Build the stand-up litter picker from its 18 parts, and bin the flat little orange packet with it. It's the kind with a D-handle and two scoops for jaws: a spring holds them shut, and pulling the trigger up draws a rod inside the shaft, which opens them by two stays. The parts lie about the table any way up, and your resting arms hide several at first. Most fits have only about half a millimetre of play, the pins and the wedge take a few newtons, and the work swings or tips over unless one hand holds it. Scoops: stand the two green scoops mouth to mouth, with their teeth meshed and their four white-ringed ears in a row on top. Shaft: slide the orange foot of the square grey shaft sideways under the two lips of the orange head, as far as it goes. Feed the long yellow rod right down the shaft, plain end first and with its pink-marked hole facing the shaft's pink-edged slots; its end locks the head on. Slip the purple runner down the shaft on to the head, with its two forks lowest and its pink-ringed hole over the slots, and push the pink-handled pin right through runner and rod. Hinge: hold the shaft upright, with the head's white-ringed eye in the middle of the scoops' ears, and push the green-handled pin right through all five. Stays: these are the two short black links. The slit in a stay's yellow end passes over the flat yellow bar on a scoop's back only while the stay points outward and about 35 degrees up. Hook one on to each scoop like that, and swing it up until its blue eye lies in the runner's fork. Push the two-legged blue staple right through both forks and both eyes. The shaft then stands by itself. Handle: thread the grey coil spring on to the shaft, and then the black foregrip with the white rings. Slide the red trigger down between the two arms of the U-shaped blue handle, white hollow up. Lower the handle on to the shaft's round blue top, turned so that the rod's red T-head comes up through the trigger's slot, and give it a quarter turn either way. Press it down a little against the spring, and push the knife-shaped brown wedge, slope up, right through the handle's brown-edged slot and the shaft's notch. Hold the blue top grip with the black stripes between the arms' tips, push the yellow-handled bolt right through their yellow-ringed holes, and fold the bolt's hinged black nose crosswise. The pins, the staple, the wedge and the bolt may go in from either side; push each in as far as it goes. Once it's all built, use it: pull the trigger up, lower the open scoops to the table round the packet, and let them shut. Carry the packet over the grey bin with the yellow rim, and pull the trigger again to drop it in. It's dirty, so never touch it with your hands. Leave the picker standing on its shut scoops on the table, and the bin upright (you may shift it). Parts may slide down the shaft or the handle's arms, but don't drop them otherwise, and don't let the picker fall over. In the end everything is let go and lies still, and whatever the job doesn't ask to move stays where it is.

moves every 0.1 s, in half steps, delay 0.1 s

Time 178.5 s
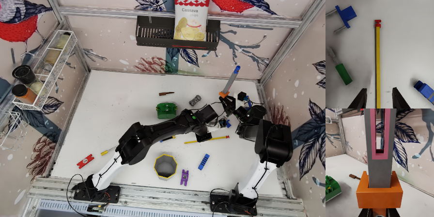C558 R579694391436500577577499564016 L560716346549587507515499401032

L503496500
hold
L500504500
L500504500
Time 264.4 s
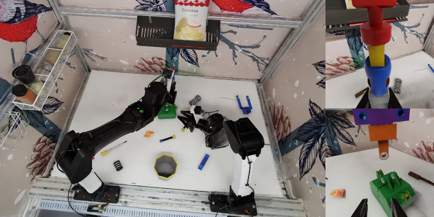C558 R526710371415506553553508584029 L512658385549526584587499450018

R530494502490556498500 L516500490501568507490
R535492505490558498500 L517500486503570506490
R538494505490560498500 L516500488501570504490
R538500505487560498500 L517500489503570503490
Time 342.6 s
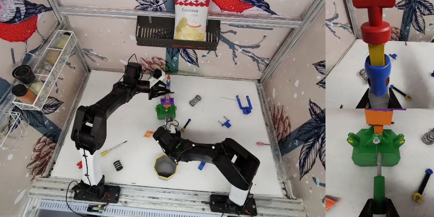C558 R512720358497559581600496507015 L511677388596526505505500400018

R490482510506500506490
R494486508 L499502496
R497492506 L500502497
R500496503 L500500497
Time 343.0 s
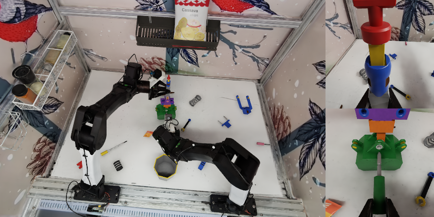C558 R510718359495557582600499507015 L511678388596526505505500400018

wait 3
R504498504
R504496510
R504496513499498499490
R503496514
R503502511
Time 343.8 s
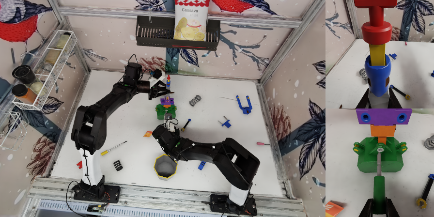C558 R510716360494557582600500507015 L511678388596526505505500400018

R501508507
R499508504
R497510503
R500506503
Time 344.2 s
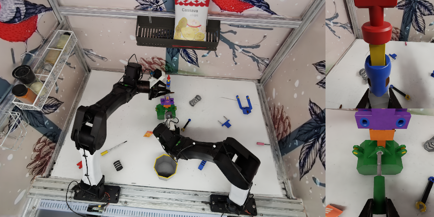C558 R510716361494556582600500507015 L511678388596526505505500400018

R500506503
R501506501
R501502501
R504504501
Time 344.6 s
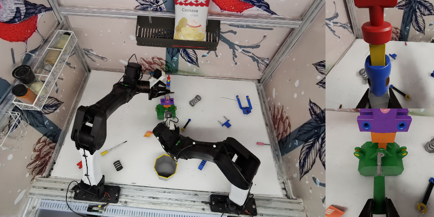C558 R509715361494556583600500507015 L511678388596526505505500400018

R506508500494498497490
R506512500494498497490
R507514499494498497490
R507516499496498496490
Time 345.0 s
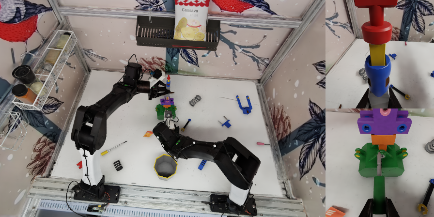C558 R509715362493556583600501507015 L511678388596526505505499400018

R508520500496498496490
R508520500496498496490
R508520500496498496490
R509518497494498494490
R509514497494498494490
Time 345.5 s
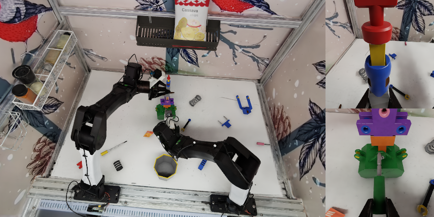C558 R509715362493556583600501507015 L511678388596526505505499400018

R507512499494498494490
R507510499494498494490
R507510499494498494490
R506510497494498494490
R506514497494498494490
R504516499496498496490
R504516499496498496490
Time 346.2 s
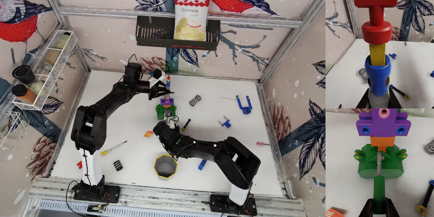C558 R509715362493556583600501507015 L511678388596526505505499400018

R504516501496498496490
R504516501496498496490
R504516501494498497490
R504516501
R503516500
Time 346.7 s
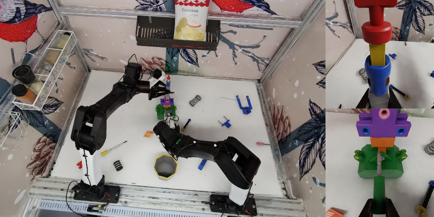C558 R509714363493556582600501508015 L511678388596526505505499400018

R504516499496500496490
R503518497496500496490
R503516497496500496490
R503516497496500496490
R504516496
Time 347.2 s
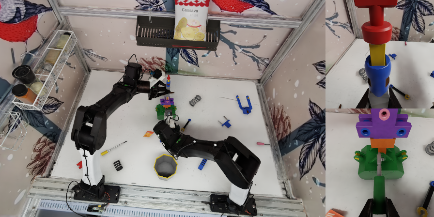C558 R509714363493556582600501508015 L511678388596526505505499400018

R504516496496500496490
R506516494
R506516494
R506516494
R506514494
R504510496
R504504499499500499490
R503498500
R501494501500500500490
R501494501
R501494501
R501494496
R502494490
R502496484
R503496480
R506496477
R508496473
R508496473
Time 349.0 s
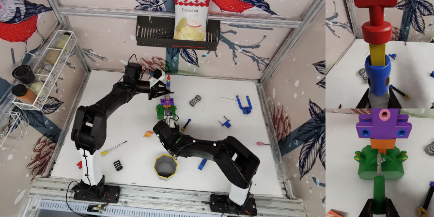C558 R509714363494556583600500507015 L511678388596526505505499400018

R508496476
R507502479
R507504482497500500490
R506510480
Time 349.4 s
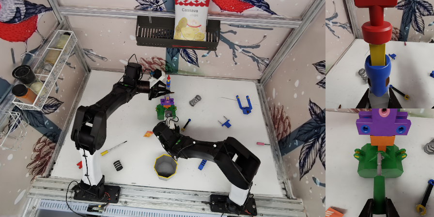C558 R510715362494556583600500507015 L511677388596526505505499400018

R506516480496500499490
R506514480
R507514482
R507514482
R507514482
R507514482
R507514482
R506510483
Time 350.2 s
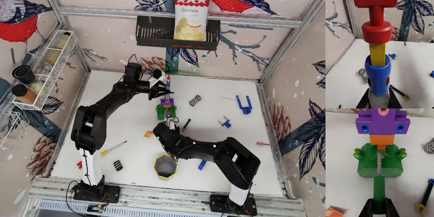C558 R510715361494555583600500507015 L511677388596526505505499400018

R504508487
R497492500
R486474511505500509490
R487474512505500509490
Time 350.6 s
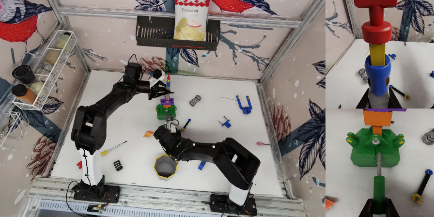C558 R512720358497560580600496507015 L511677388596526505505499400018

R488474511505500509490
R488474511507500507490
R488476511507500507490
R490476510507500507490
R493478510506500506490
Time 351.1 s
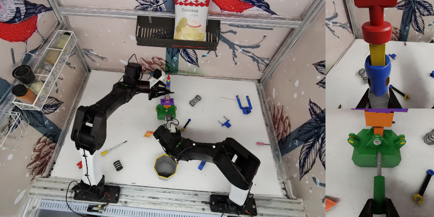C558 R511719358495560580600497508015 L511677388596526505505499400018

R494480508506500506490
R496486507506502503490
R497492506
R500498503
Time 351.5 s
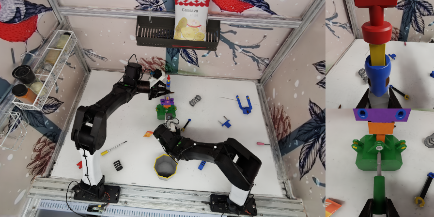C558 R510717359494559581600500508015 L511677388596526505505499400018

hold
R503502500
R504504501
R504504501
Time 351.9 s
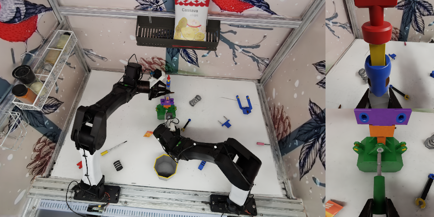C558 R510717359494558581600500508015 L511677388596526505505499400018

R503504500
R503504500
R501504499
R501506499
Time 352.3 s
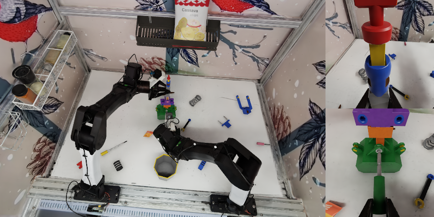C558 R511716360495557582600499507015 L511677388596526505505499400018

R501506499
R500504503493500498490
R500502508489500500490
R500504508489500500490
R501512501487500498490
R506524494489498497490
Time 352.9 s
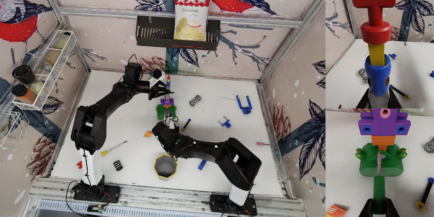C558 R509713361494558582600500507015 L511677388596526505505499400018

R507524493489498497490
R506524494490498498490
R506522494490498498490
R504520496492500497490
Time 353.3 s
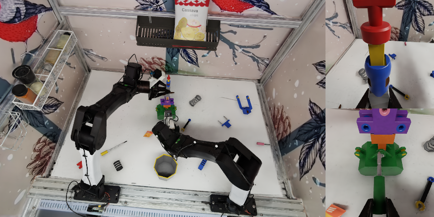C558 R510715361494559580600500507015 L511677388596526505505499400018

R503516494493500498490
R500510497
hold
R499496501
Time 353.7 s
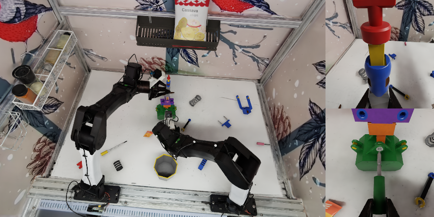C558 R510717360495562578600499507015 L511677388596526505505499400018

R500494503
R499494501
R499496501
hold
hold
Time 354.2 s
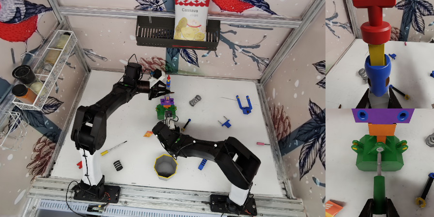C558 R510717360495562578600500507015 L511677388596526505505499400018

hold
R501496504
R503496509
R501498510
R500502508
R497504506
R497506503
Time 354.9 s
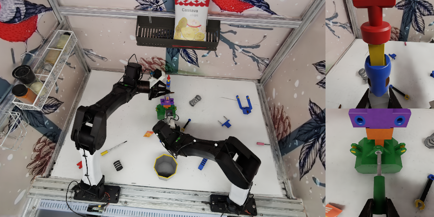C558 R510716361495562578600500506015 L511677388596526505505499400018

R497502503
R497496503
R497494503
R497492503
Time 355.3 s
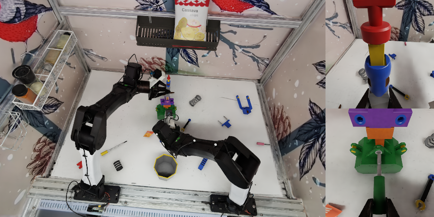C558 R510716362495562579600500506015 L511677388596526505505499400018

R500496503
hold
R501500501
R501502501
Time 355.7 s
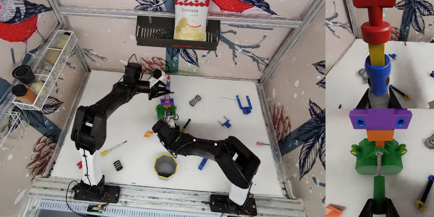C558 R510716362495562578600501506015 L511677388596526505505499400018

R501506501
R501508501
R501506501
R503506503
R503504503
R503500503
R501498501
R500496503
R500496503
R500496503
R500498503
R499500504
R498500507
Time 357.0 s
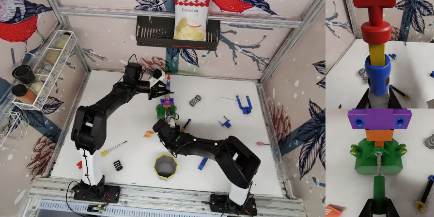C558 R510716362495562578600500506015 L511677388596526505505499400018

R498500507
R498500507
R500502506
R499502504
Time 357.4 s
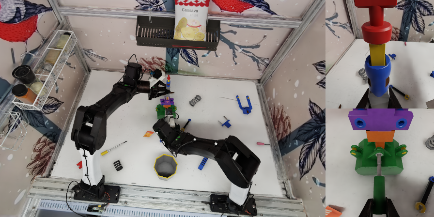C558 R510716363495562578600500507015 L511677388596526505505499400018

hold
hold
hold
hold
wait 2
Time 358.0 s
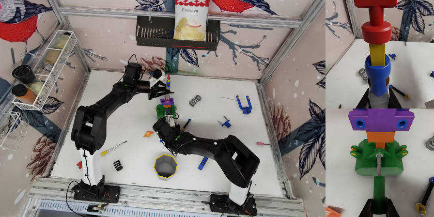C558 R510716363495562578600500507015 L511677388596526505505499400018

R501498507 L501502496497502500490
R500498514 L504504490497504500490
R500496520 L506504489494504500490
R500496523 L506506486494506500490
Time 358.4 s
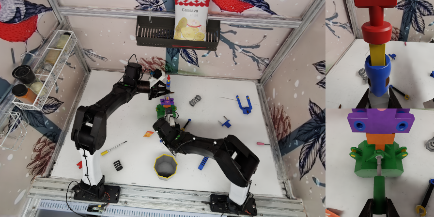C558 R510716365495562578600499506015 L511677388596526505505499400018

R500494523501500501490 L503506486492506500490
R498494521 L505506485492506500490
R497494523 L505506485492506500490
R498494524 L505506485492506500490
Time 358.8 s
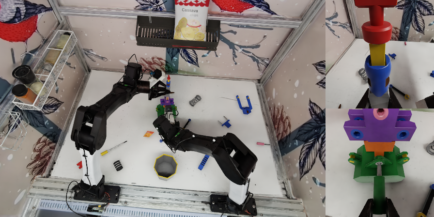C558 R510716368496562578600499506015 L511678388596526505505499400018

R498494524 L505506485492506500490
R498494524 L505506485492506500490
R499494525 L505504485490506498490
R498494527 L505504482487506498490
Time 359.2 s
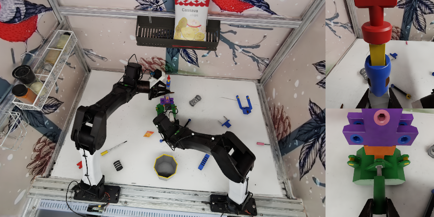C558 R510716370496562578600499507015 L511678389596527506506502400018

R500494523 L505504479484508498490
R501494524 L506506477484508498490
R502494526 L508504476484508498490
R502494526 L508504476484508498490
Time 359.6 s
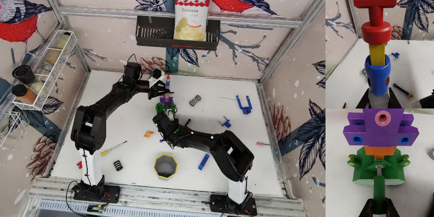C558 R509716371496562578600498507015 L510678389596527508507503400018

R504494524 L508504476486510497490
R505494523 L509504475486510497490
R504494521503502506490 L510502473486510497490
R504494521503502506490 L510502473486510497490
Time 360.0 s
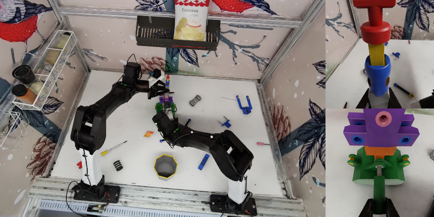C558 R509716372495562578600497508015 L510678390596527508508504400018

R504494521503502506490 L510504473486510497490
R504494521503502506490 L510504473486510497490
R504494521503502506490 L510504473486510497490
R505494520503504506490 L510504473484510498490
R504494521503504506490 L510504473484510498490
R504494521503504506490 L510504473484510498490
R505494520503504506490 L510504473486510497490
R505494520503504506490 L510502473486510497490
R505494520503504506490 L510502473486510497490
R505494520503504506490 L510504473484510498490
R505494520503502506490 L510504473486510497490
R504494518503502506490 L510504473486510497490
R505494517503502506490 L510502473486510497490
R505494517503504506490 L510502473486510497490
R505494517503504506490 L510504473484510498490
R505494517503504506490 L510504473486510497490
R505494517503504506490 L510504473486510497490
R505492520500504506490 L512504472483510497490
R505490523497504506490 L510504471483510497490
R505490523497504506490 L512506469483512497490
R505490520496504507490 L515506466480512497490
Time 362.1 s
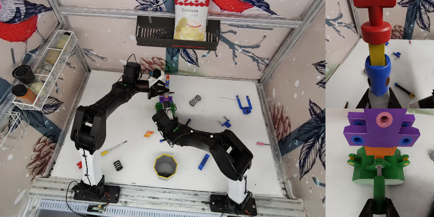C558 R509716373495564577600497508015 L510678390596527509508504400018

R507490519498504507490 L518508464480514497490
R508490520498504507490 L518508461480514497490
R508490520501506507490 L519508459477514497490
R508490520501506507490 L521510458477516497490
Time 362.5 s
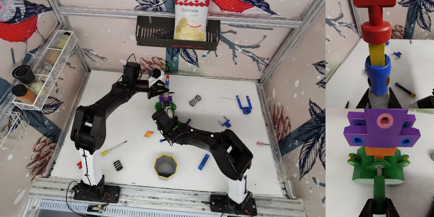C558 R509716373495565576600497509015 L510678391596527510509504400018

R508490520503506509490 L518510458477516497490
R508492520505506509490 L516510459477516497490
R508492520507506507490 L514508459477514497490
R508494520508506509490 L512508461477514497490
R508494520511506509490 L514510459477514497490
R508494520514506509490 L514510459477514497490
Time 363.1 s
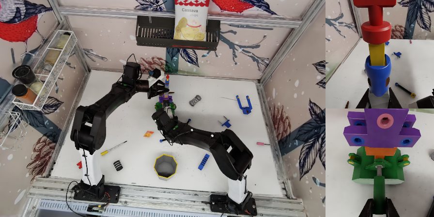C558 R509716373495565576600497509015 L510678391596527510509504400018

R508496520515506510490 L515510458477516497490
R508496520515506507490 L516508459477516497490
R508494517514506506490 L518508458477516497490
R510494519514506506490 L521508458477516497490
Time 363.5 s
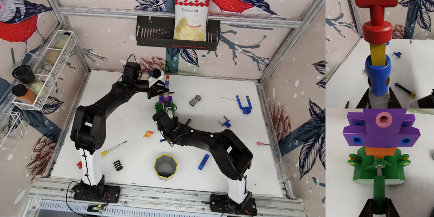C558 R508716373494563578600499509015 L510678391596527510509504400018

R510494516513506504490 L521508458477516497490
R510492516513506504490 L521508458477516497490
R510492516510506504490 L518508458477516497490
R510492516510506504490 L518510458477514497490
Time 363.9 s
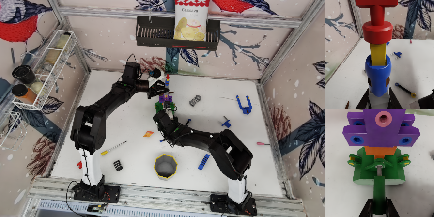C558 R508717373494562579600499509015 L510678391596527510509505400018

R510490516507506504490 L516510459477514497490
R510490516506506503490 L516510459477514497490
R510488516503506503490 L516510459477514497490
R510488516501506504490 L516510459477514497490
R510488516501506504490 L516510459477514497490
R508488517501506504490 L516510459477516497490
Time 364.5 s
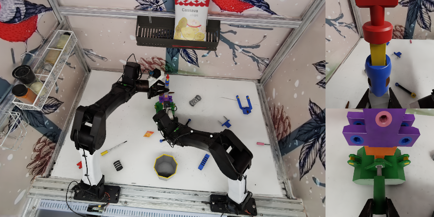C558 R508717373494562578600498509015 L510678391596527510509505400018

R508488517501506504490 L516510459477516497490
R508488517504506504490 L516510459477514497490
R508490517504506504490 L516510459477514497490
R508490517506506506490 L516510459477514497490
